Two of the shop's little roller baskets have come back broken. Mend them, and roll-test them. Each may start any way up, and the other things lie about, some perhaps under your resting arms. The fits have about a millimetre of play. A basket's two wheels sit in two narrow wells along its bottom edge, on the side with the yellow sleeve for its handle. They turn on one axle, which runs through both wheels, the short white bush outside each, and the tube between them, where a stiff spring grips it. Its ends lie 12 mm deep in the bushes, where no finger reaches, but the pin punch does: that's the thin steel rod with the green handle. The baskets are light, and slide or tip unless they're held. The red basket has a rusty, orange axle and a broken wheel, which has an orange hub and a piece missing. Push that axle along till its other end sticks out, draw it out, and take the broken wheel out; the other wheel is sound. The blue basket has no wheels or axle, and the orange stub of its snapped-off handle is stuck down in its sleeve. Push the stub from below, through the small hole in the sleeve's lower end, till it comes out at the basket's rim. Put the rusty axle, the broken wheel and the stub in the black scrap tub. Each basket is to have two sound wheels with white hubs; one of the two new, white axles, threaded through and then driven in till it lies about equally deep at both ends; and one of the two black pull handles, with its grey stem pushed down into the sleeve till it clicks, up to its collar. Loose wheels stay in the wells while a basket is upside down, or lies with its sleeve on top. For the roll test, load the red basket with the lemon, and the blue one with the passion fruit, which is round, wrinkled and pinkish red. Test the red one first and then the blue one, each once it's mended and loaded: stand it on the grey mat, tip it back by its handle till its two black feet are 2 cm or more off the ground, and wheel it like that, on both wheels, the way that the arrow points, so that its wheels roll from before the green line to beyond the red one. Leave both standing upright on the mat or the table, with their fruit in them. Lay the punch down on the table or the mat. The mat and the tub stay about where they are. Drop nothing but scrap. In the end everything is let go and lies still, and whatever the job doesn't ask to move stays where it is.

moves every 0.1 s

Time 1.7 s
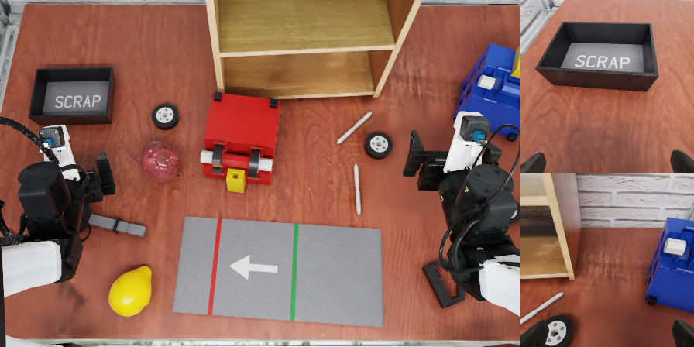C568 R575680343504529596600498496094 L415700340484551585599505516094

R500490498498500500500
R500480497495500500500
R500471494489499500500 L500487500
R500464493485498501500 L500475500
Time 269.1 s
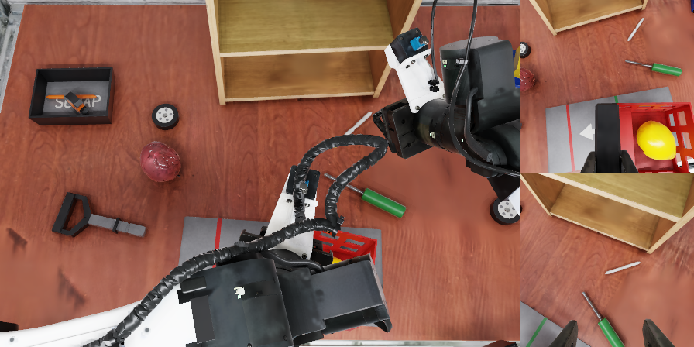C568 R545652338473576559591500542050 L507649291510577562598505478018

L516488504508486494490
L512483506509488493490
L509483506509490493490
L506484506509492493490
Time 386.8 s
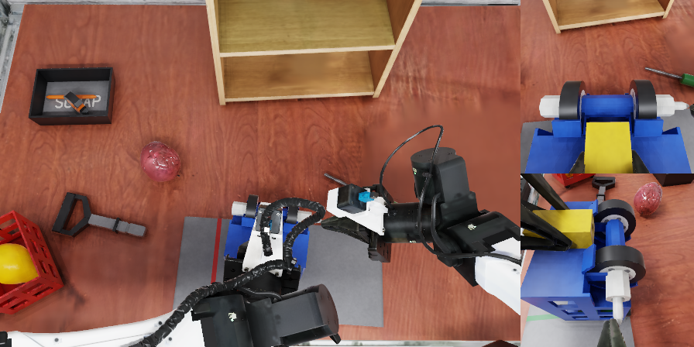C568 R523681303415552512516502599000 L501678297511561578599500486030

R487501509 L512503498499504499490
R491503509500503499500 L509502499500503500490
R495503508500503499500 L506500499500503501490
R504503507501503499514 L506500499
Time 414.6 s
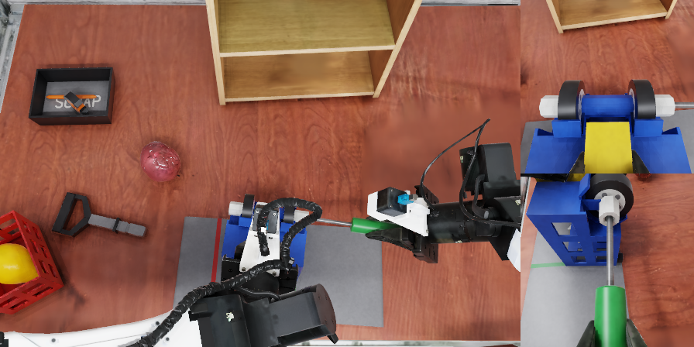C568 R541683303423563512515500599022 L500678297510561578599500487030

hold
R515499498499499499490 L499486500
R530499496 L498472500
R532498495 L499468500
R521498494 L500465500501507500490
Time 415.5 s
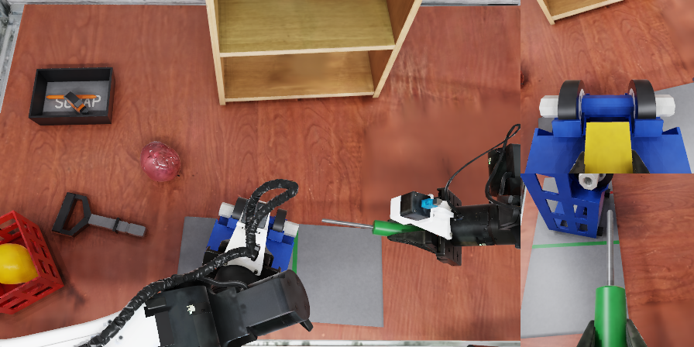C568 R549683302425565512515498599021 L494676295518570569595504470030

R500497499 L515465510510528492490
R500497499 L519465510510530491490
R499497500 L521465509510531490490
R499497500 L522465507510532490490
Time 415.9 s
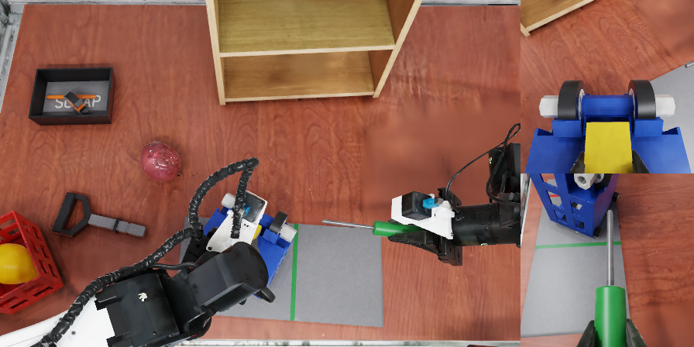C568 R549683302424564511514499599021 L492676298534571561586503449030

L522464505510533490490
L523464505510534490490
L523464505511534490490
L523464504511535489490
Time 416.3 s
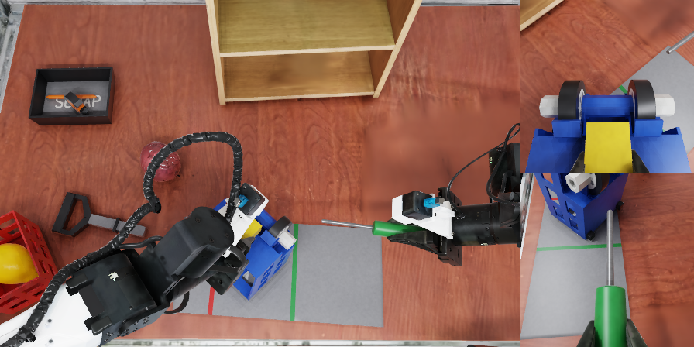C568 R549682301423563511514500599021 L492676299549573548569501428030

L523465504511535488490
L523465504510535487490
L524465504510535487490
L525466504509535487490
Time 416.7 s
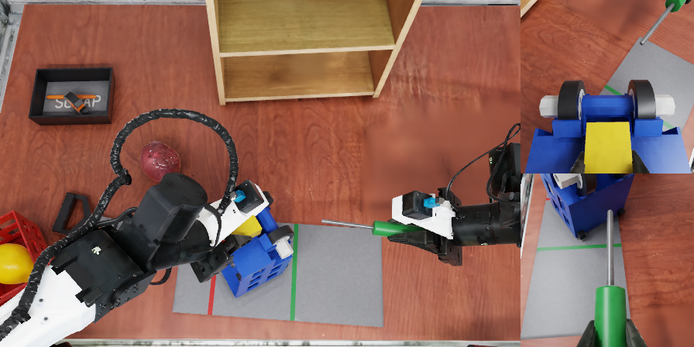C568 R549682301423563511514500599021 L492676300562572531547497412030

L525467504509535488490
R498486501500497499490 L524468504509532488490
R496471501500494499490 L522468503509529488490
R494461501500491499490 L520469502509526489490
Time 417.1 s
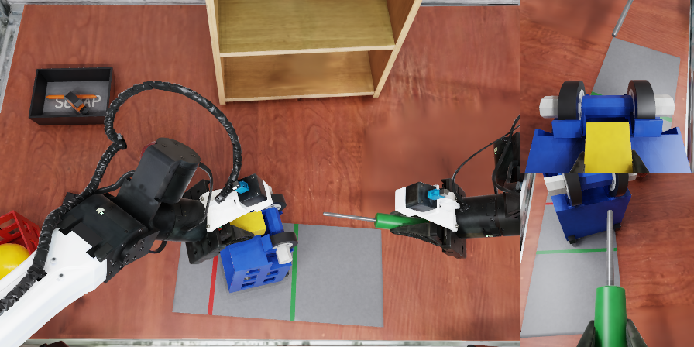C568 R549676304423563511512497599021 L494676302570571512523494403030

R495473495499492499490 L518469502509520489490
R491498489496490499490 L517476503509518489490
R489518488495489498490 L516482504509516489490
R490519491496490498490 L516482506509513490490
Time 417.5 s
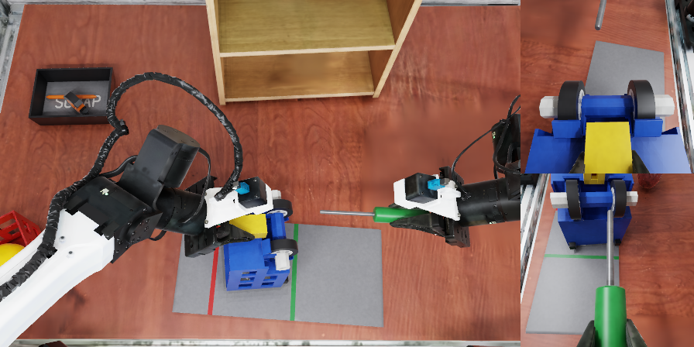C568 R547673304423564504504499600022 L495676301573568502508494401030

R488514494498494499490 L514488506508509491490
R488509495500497499490 L513493506508506493490
R486508495 L512496507507504493490
R489508495 L511498507506502494490
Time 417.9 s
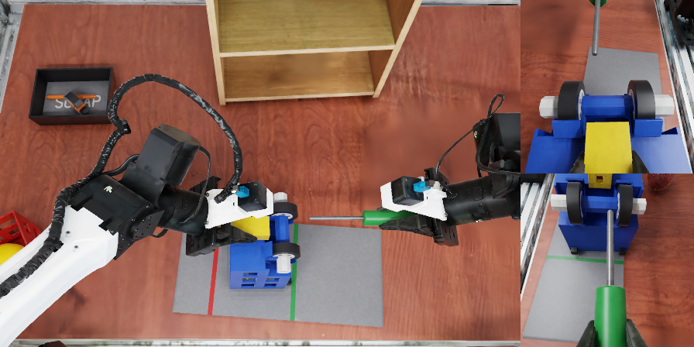C568 R543675304423564501500499600022 L496677301576565499502496400030

R490507495 L510499508506501495490
R491506495 L508500508505500497490
R490506495 L507502508504499498490
R490505495 L507503508504499499490
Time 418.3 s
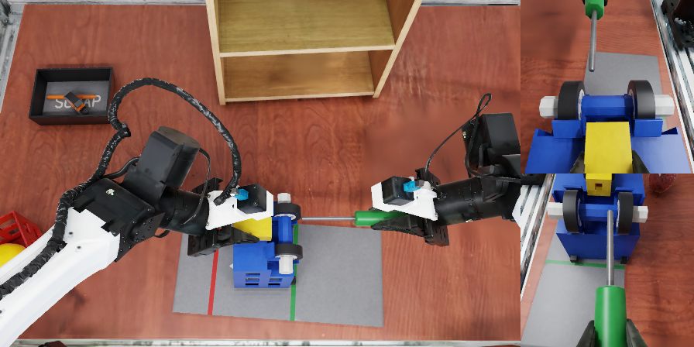C568 R540675304423563500500499600022 L497677301578563499500497400030

R490505495 L506505508504499499490
R493505495 L505505508503498500490
R496505496 L504504508503498501490
R499505496 L504504507502498502490
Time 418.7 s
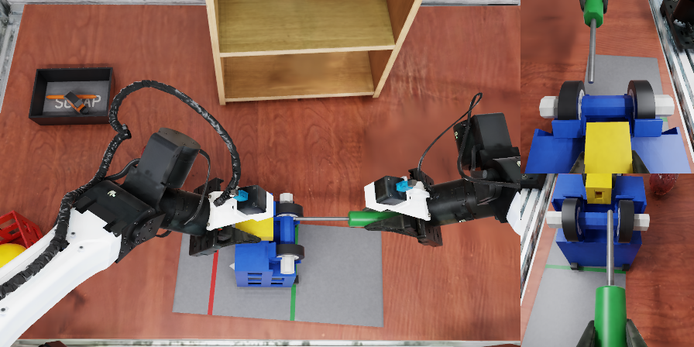C568 R539675304422563500500500600022 L498678301579561498499498400030

R499505495 L503504507502497502490
R499505494 L503504507502497502490
R500505494 L503504507502497502490
R500504495 L503503507502497502490
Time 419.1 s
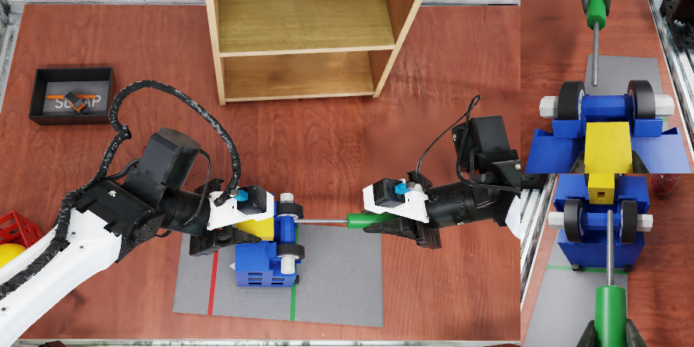C568 R538676303422563500500500600022 L498678301579561498499498400030

R501503498 L503503507502497502490
R501503499 L503503507502497502490
R501502500 L503504507502497502490
L502503507502497502490
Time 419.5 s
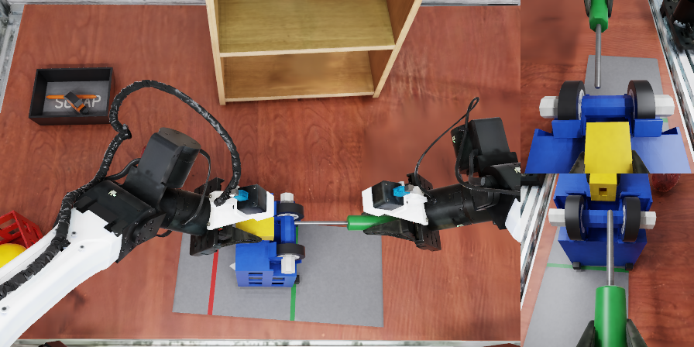C568 R538677303423564500500500600022 L498678301579561498499498400030

L502503507502497502490
L502503507502497502490
L502503507502497502490
R497499498499501499490 L502503507502497502490
R494499496498502498490 L502503507502497502490
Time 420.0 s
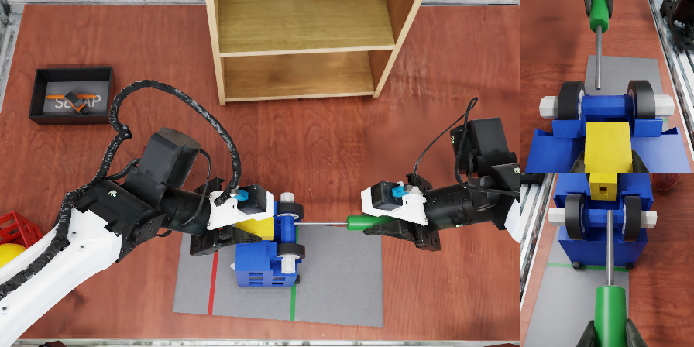C568 R538677302424565500500500600022 L498678301579561498499498400030

R491499496498502498490 L502503507502497502490
R490500497498502499490 L502503507502497503490
R493501500 L502503506502497503490
R494502502 L502503507502497502490
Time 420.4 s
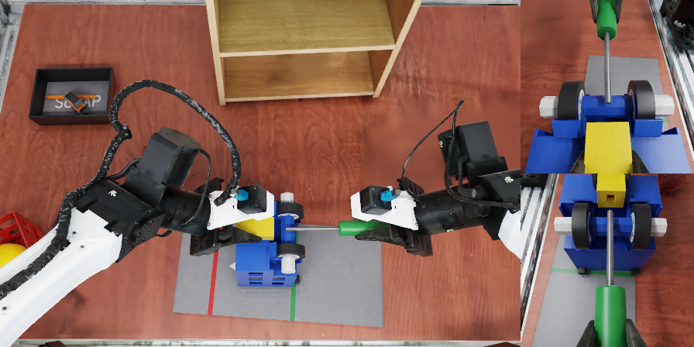C568 R535676300425566499501502600022 L498678301579561498499498400030

R494501503 L502503507502497502490
R493501503 L502503507502497503490
R493501502 L501502504501498502490
R493501502500500500490 L499501501501499501490
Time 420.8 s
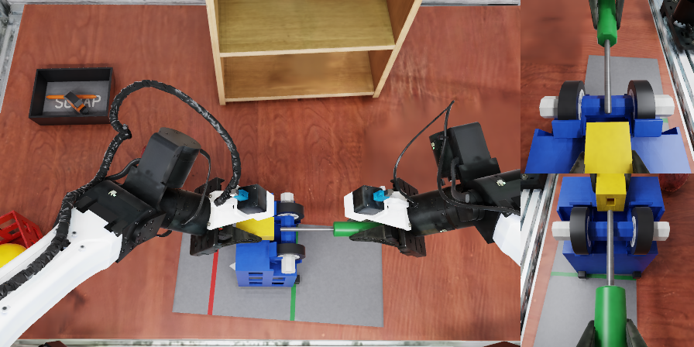C568 R533677300425566499501503600022 L498678301579561498499498400030

R493501501 L498501499500500501490
R495500502
R498500503
R499500503
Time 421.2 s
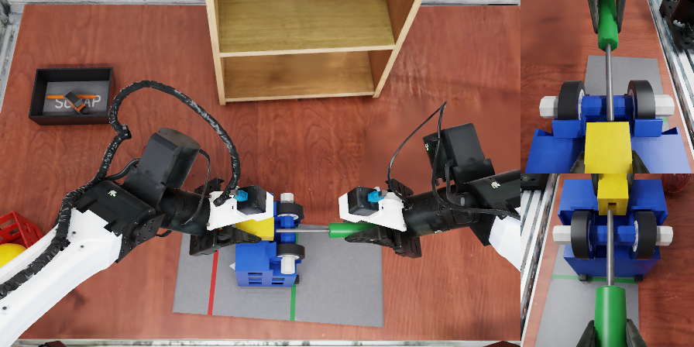C568 R531677300425566498501504600022 L498678301579561498499499400030

R500500503
R500500503
R500500502
R500500502
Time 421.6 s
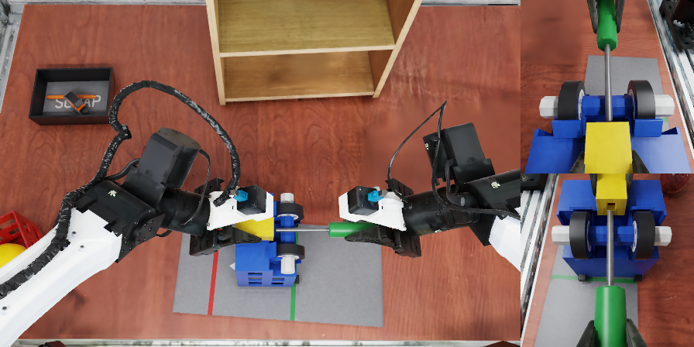C568 R531677300425566498501503600022 L498678301579561498499499400030

hold
hold
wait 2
R500501501
R499502501
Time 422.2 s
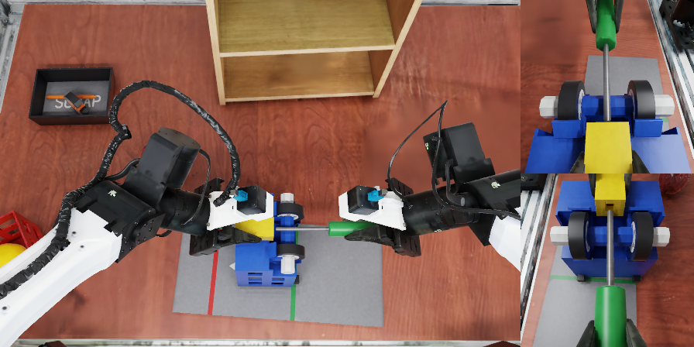C568 R531677300425566499501502600022 L498678301579561498499499400030

R498502501
R498502501
R497502500
R496502499
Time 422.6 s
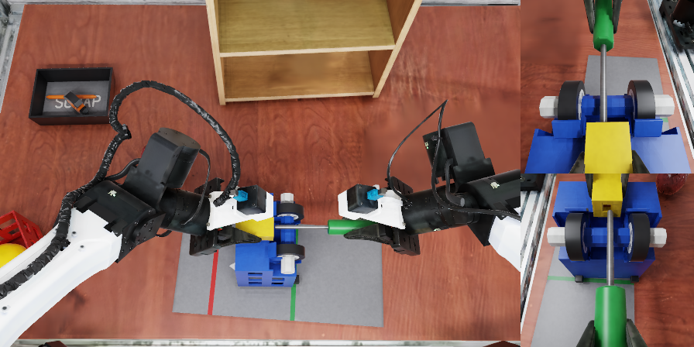C568 R531677301425566500501502600022 L498678301579561498499499400030

R496502500
R496502501500501500490
R495503500500500500490
R493503499
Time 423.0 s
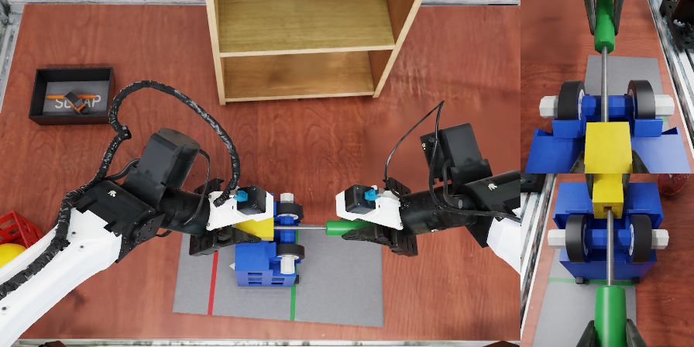C568 R530677301425566499502503600022 L498678301579561498499499400030

R493502499
R494502499
R495502500
R495502500 L502500501
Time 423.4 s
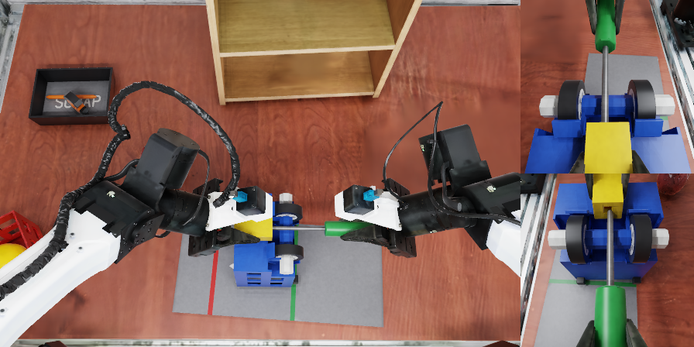C568 R530677300425566500502503600022 L497678301579562499499499400030

R495502500 L502500501
R495502500 L502500501
R495502500 L502500501
R495502501
R495502501
R495502501
R495502501 L502500501
R495502501 L502500501
R495502501 L502500501
R499502499501498500490 L502500501
R504502497 L502500501
R507501498500498500490
R510501498499499500490 L502500501
R509500497 L502500501
R505499497
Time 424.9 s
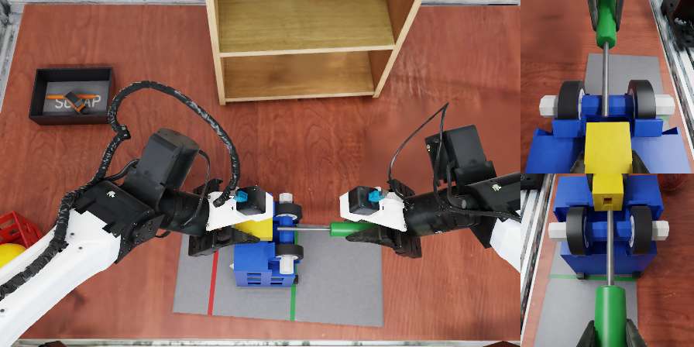C568 R532678300425566500503503600022 L498678301579562499500499400030

R502497497500498501490
R500496500
R500495503502499501490
R498496503
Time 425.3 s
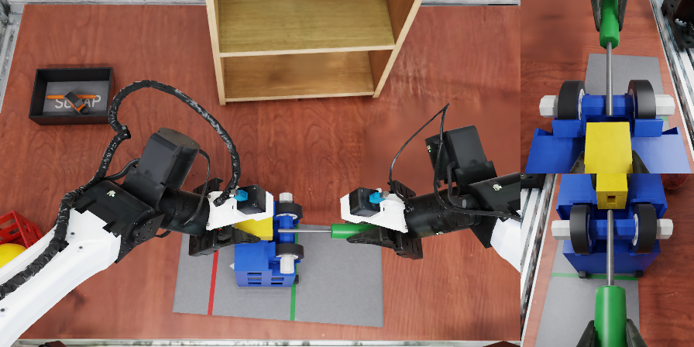C568 R532678300425567499502504600022 L498678301579562499500498400030

R496497503
R495498502
R495499501501499501490
R495499499
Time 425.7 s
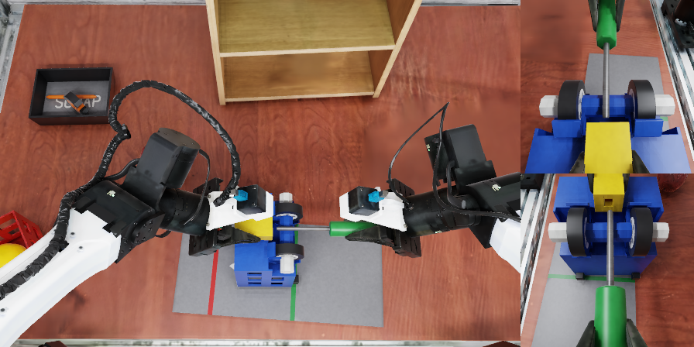C568 R531678300425566500502502600022 L498678301579562499500498400030

R496500498
R498500499
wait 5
R498500500
R498500500
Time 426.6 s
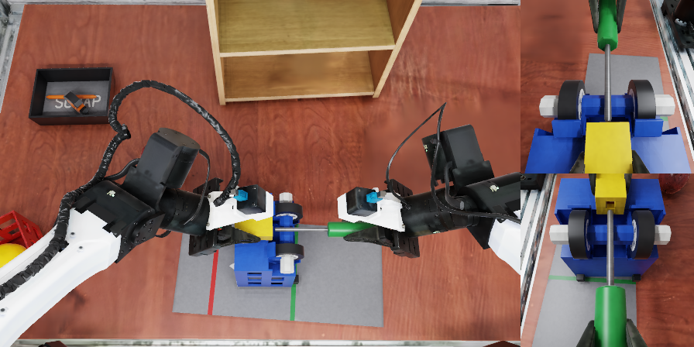C568 R531677300425566500501502600022 L498678301579562499500498400030

R497500501
R497500501
R497500501
R498500501
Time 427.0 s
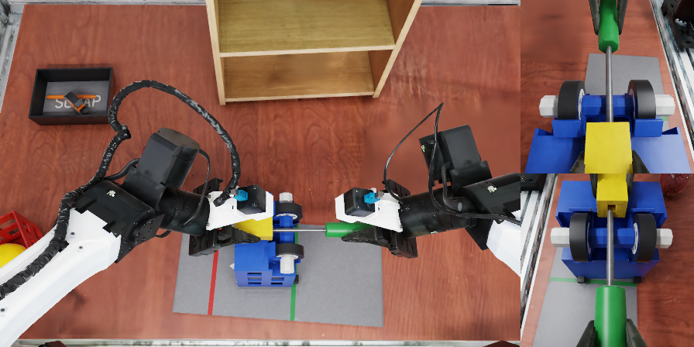C568 R530677300425566499501502600022 L498678301579562499500498400030

R498500502
R497500502
R497500503
R496500504
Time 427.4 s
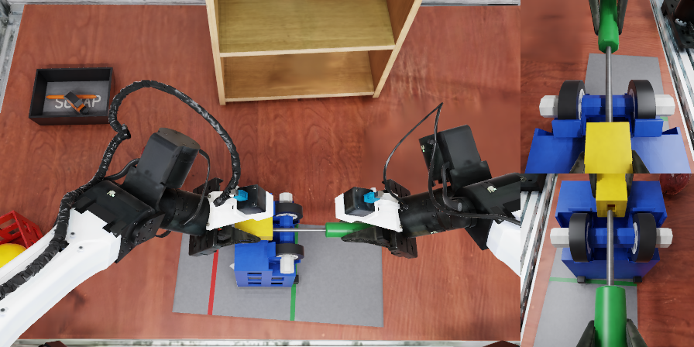C568 R530677300425566499501503600022 L498678301579562499500498400030

R494500503
R491500501
R491500501
R492500502
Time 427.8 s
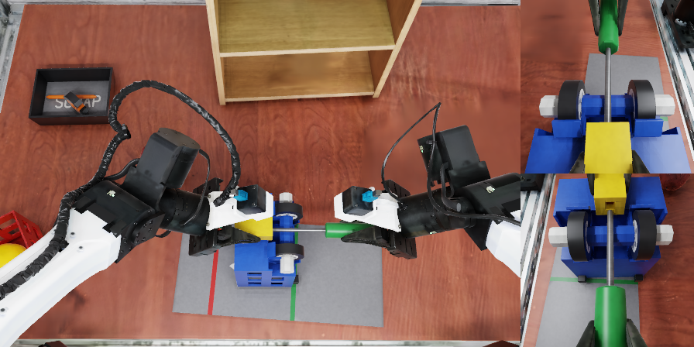C568 R530678300426567499503504600022 L498678301579562499500498400030

R492499502502498502490
R492498502502498502490
R492498502502498502490
R492498502502498502490
R492498502502498502490
R492498502502498502490
R492498502502498502490
R492498502502498502490
R492498502502498502490
R492498502502498502490
R492498502502498502490
R497499500
R502500499501498501490
R506500498
R510500498500499500490
